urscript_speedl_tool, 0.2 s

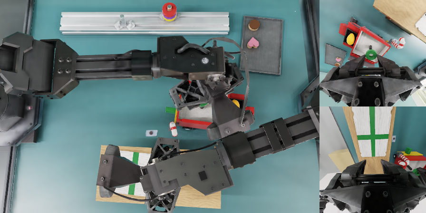R -16 663 -8, 0 100 0, 12 0 99, 53. L 73 663 178, -2 100 -1, -92 -2 -39, 40. Camera 796, -4 97 23, 100 4 0

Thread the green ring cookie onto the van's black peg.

speedl(in_tool([0.000, 0.000, 0.000, 0.00, 0.00, 0.00]), a=5) # right
rq_move(72) # right
speedl(in_tool([0.010, -0.010, 0.021, 0.00, 0.00, 0.00]), a=5) # left
rq_move(170) # left
